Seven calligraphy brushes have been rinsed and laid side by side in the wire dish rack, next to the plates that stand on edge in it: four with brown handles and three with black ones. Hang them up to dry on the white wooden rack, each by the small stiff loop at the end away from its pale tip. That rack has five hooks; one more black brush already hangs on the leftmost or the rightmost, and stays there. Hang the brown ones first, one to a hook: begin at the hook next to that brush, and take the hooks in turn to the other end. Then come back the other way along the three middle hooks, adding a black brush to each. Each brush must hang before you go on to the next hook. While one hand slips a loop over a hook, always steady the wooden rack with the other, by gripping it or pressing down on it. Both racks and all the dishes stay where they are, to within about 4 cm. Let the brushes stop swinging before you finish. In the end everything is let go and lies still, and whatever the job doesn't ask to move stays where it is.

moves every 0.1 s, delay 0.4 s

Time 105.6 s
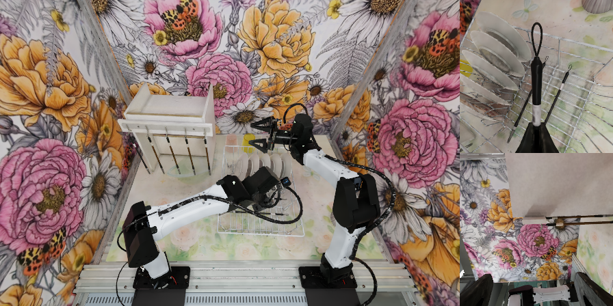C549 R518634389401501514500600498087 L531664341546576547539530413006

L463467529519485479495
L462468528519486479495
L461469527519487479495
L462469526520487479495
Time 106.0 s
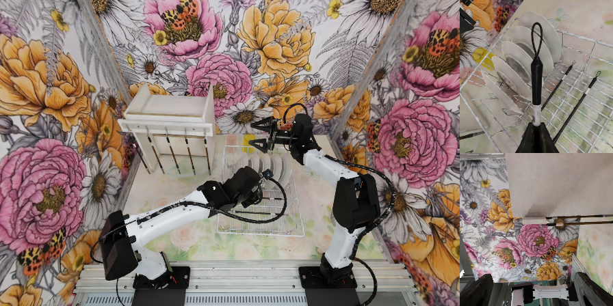C549 R518634389401501514500600498087 L520661348546563562555535424006

L462469524520488479495
L462469523520489480495
L461468522521489480495
L461467520521490480495
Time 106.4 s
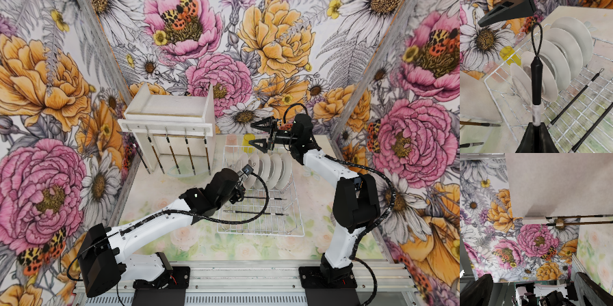C549 R518634389401501514500600498087 L507659355544549575569534437006

R489500502500501500500 L462468518522491480495
R478501505500502499500 L462468517522492479495
R465501506 L461467516523493479495
R456500506 L461466515524493479495
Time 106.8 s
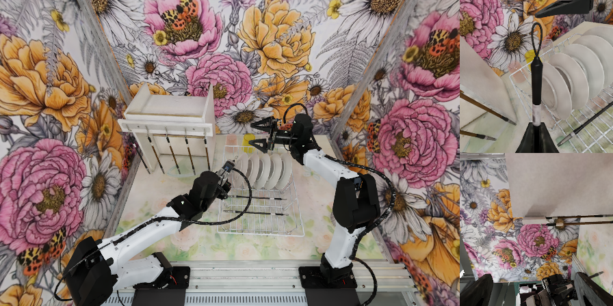C549 R518634389401501514500600498087 L493659361538535586582531451006

R453500506 L461465513525493479495
R454500508499503500500 L463465512525493480495
R459499509499503500500 L465470512523494482495
R461499509499503500500 L467475511521494484495
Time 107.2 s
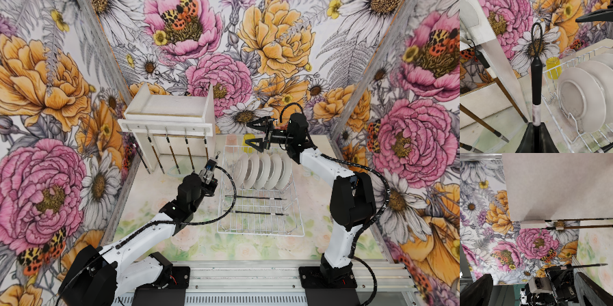C549 R513635391401501515501600498087 L480660368531520593590525465006

R466498508 L472477508519495486495
R470497506 L475478506518495488495
R474497505 L480479505517496490495
R477497504 L481481505515496491495
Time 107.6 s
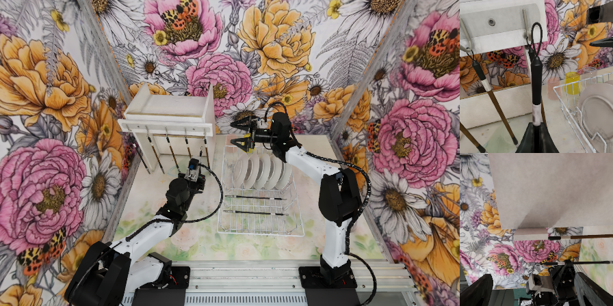C549 R498636392401502513501600498087 L467659373522503597596515478006

R480497503 L484482505514497492495
R482498503 L486482504513497493496
R484498502 L489483503512498495495
R485497502500501500500 L491483503511498496495
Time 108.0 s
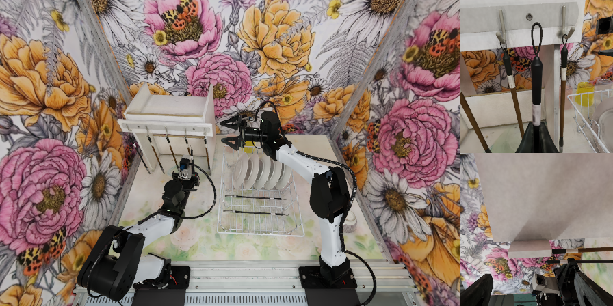C549 R489636394401502514502600498087 L460660378515495599599508485006

R487497501 L492483503510498496495
R487497500 L493482504510498497495
R487497500 L493480505509498497495
R487497500 L493478506510498497495
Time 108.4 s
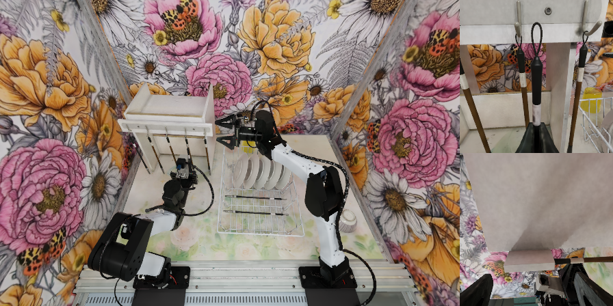C549 R485636395401502515502600498087 L457662381511491599599503489006

R487497500 L493476508510498497495
R487496499501500501500 L494476509510498498495
R490496499 L494476506509499498495
R493496498 L495475502510499498495
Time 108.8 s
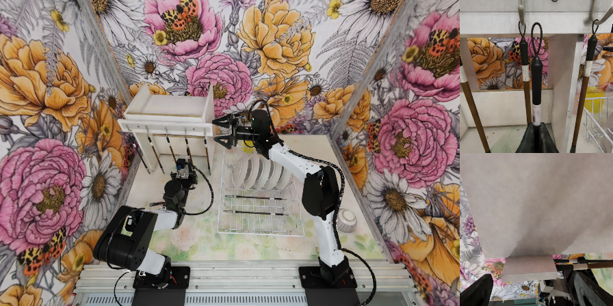C549 R482636396401502515502600497087 L456664382510491599599502490006

R495496498 L495476500509499498495
R495496499 L496476500509500499495
R495496498 L496477500509500499495
R495496498 L496477500509500499495
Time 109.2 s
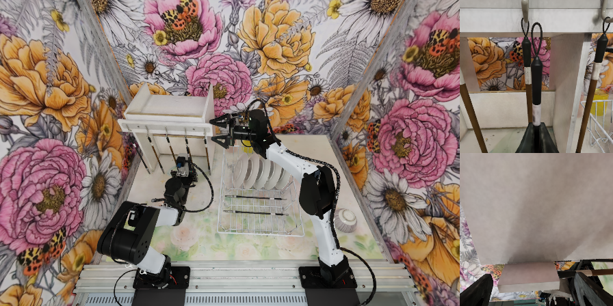C549 R479636396401502514502600498087 L455664385509491599600502491006

R496496498 L498478499508500499495
R497496499 L500483499507500499495
R499497500 L500489498504500499495
L500493499
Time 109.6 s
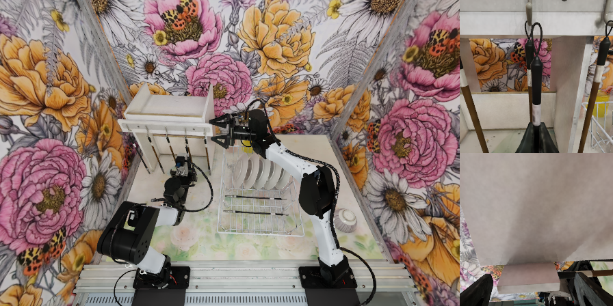C549 R479636396401502515502600498087 L455663385509490599600501491006

L500497499
L500498499
hold
hold
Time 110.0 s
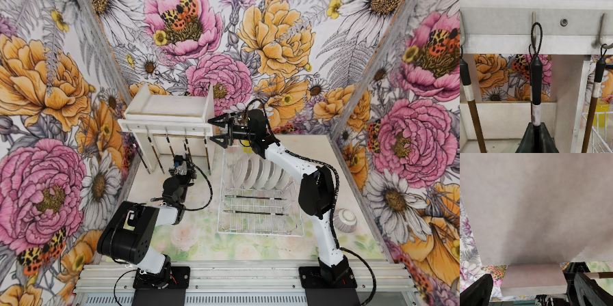C549 R478634396401501515501600499087 L454659385508484598600501492006

hold
hold
L500502500
hold
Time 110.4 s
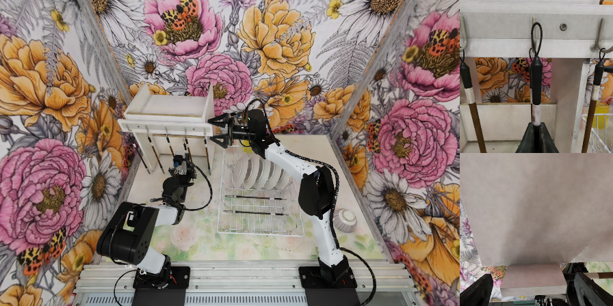C549 R478635396401501515501600499087 L454658385508483598600500492006

L500502500
L500503501
L500503501
L500503501
L500503501
L500502500
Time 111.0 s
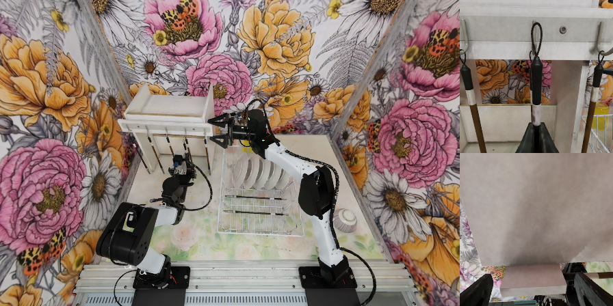C549 R478635396401501515501600498087 L454658385508482598600500492006

hold
hold
hold
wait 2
R500501500500500500465 L500501503
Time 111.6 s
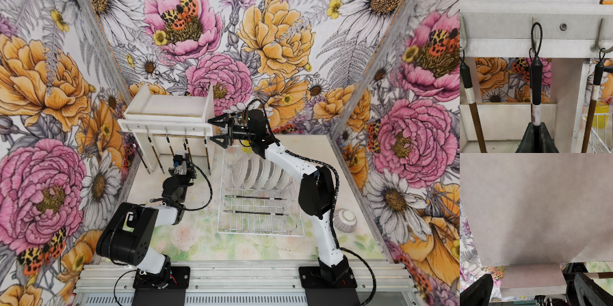C549 R478635396401501515501600498087 L454658385508483598600500492006

R500501500500500500465 L499501506
R500501500500500500481 L499501509500499501496
R500501500500500500493 L498503511
R500501500500500500493 L498506509
R500501500500500500492 L498507506
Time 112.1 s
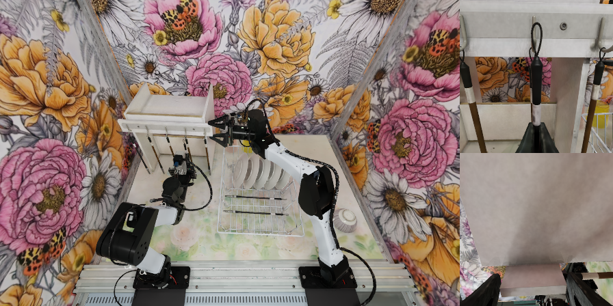C549 R478635396401501515501600498065 L454658385508483598600500492006

L498505504
L498505503
L498505503
L498505503
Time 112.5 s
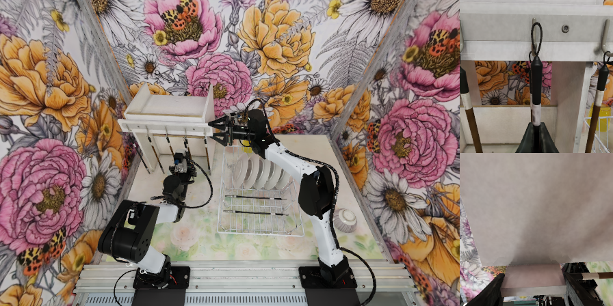C549 R478635396401501515501600498060 L454658387508483598600500492006

L499503503
hold
hold
hold
hold
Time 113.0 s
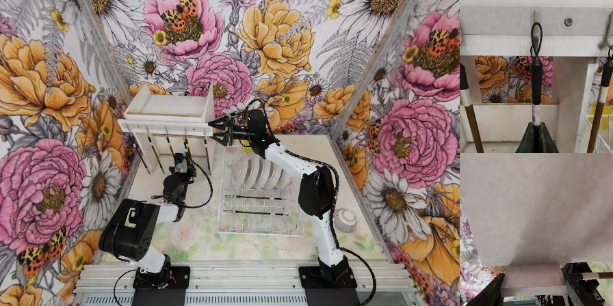C549 R478635396401501515501600498060 L454659388508484598600501492006

hold
L500499502
L500499505
L501501506
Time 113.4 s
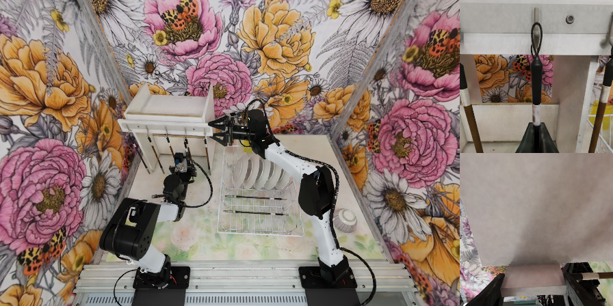C549 R478635396401501515501600498060 L454659388507484598600501493006

L501504506499500500495
L501506504
L501505505
L501504506499500500496
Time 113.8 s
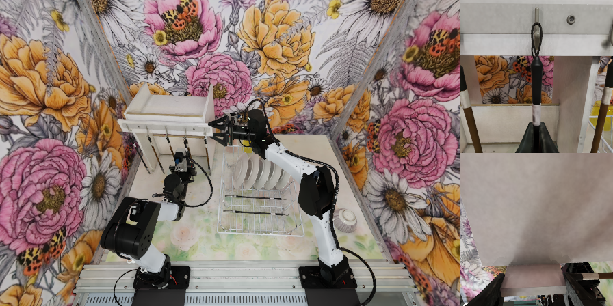C549 R478635396401501515501600498060 L454659389507484598600501493006

L500502504
hold
hold
hold
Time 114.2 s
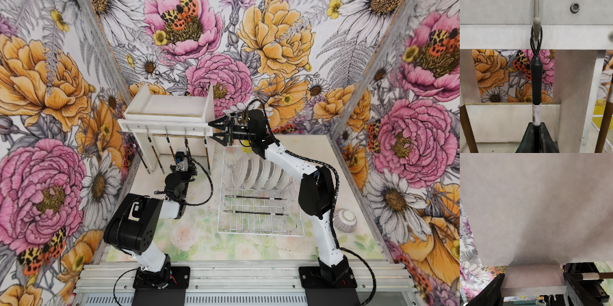C549 R478635396401501515501600498060 L454661391507485599600501493006

hold
L501501499499500500514
L501501499499500500512
L503505489497501501510
L505510480495502503500
R500501500500500499528 L514518471490506507500
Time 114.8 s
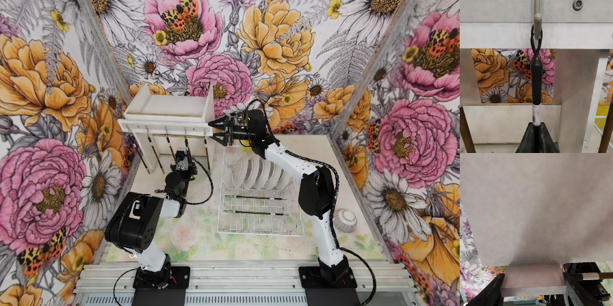C549 R478635396401501515501600498060 L454661392507485599600501493006

R500501500500500499528 L522525466486510510500
R500500500500500500518 L532529467483514513500
L536534469481516515500
R511496498501499501500 L537538471480517516500
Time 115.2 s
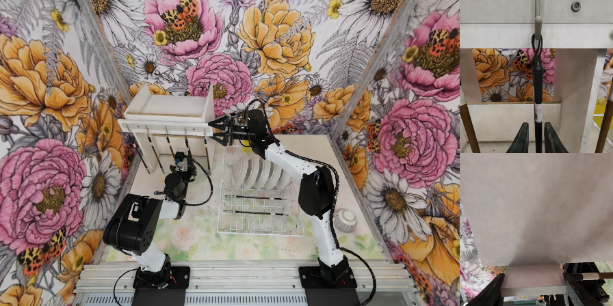C549 R478635396401501515501600498064 L454661389507486599600502493017

R522493496502499502500 L537540472479518517500
R534491492503498502500 L537541472479518517500
R546484490502498502500 L536538472479518518500
R553484491 L537533473481518517500
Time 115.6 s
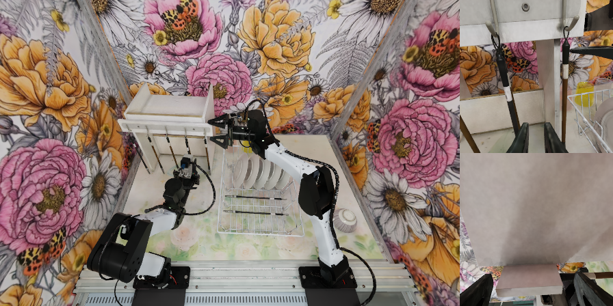C549 R478636396401502515502600498086 L462662380521496598597511480017

R553483491 L536526474483518516500
R546475485505498503500 L536521475484518516500
R540466480507497504500 L535520474485517516500
R535463480508496504500 L534519474485517516500
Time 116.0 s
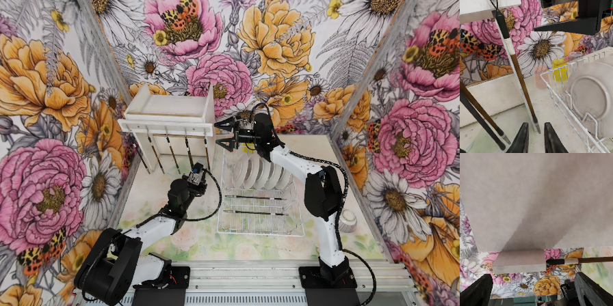C549 R486640395401503515502600496087 L474670372537515592590520460017

R532465482508496504500 L533520474485517516500
R528470485507497503500 L532520474484517516500
R524475486506498503500 L532522474484517516500
R520476486506498502500 L531526473483517517500
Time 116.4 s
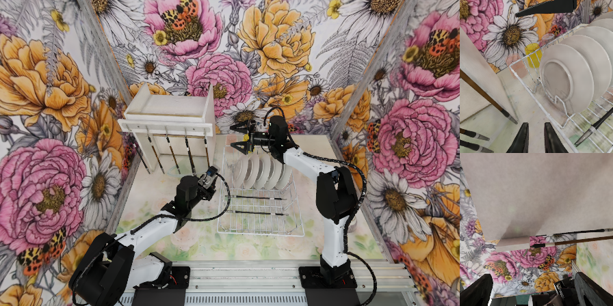C549 R501643395402505517504600492087 L485674366550532581577526442017

R519476487506498502500 L530527472483517517500
R517475488506498503500 L529526472483517517500
R516475488506498503500 L529525472483518517500
R514476488506498502500 L528525471483518518500
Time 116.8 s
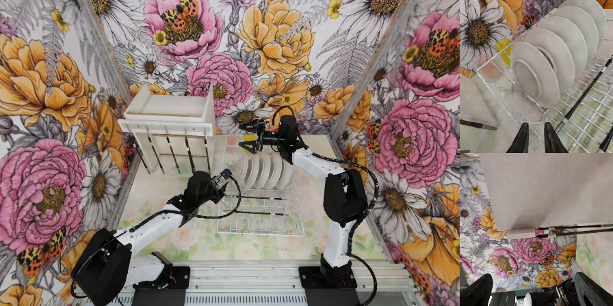C549 R509641393401504516503600493087 L497676361557547567562528427017

R513475488505498502500 L527525470483518518500
R513475488505498502500 L526525469483518518500
R513477488505498502500 L524525468483517518500
R513478489505498502500 L523525468483517519500
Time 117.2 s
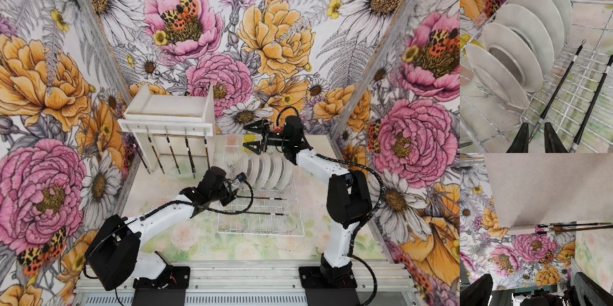C549 R513641393401504516503600493087 L508680355560563550545525414017

R512479489505499502500 L522525468483517519500
R510478489505499502500 L521525470484516519500
R507477489505499502500 L519525471484515519500
R505475490506498502500 L515524473486512518500
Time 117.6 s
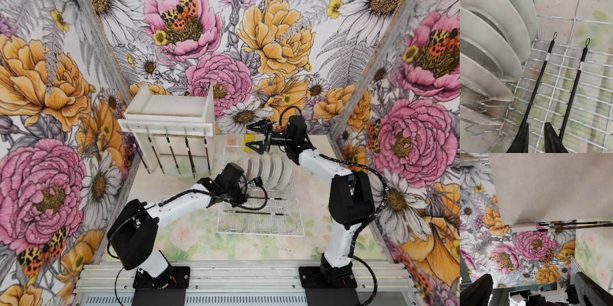C549 R516640392401503516502600494087 L520684350557576531526519405017

R505476490506498502500 L512523475487511517500
R504477491506498502500 L507522477489509515500
R505477491506499502500 L505521480490507514500
R504478492505499502500 L502520481491506513500
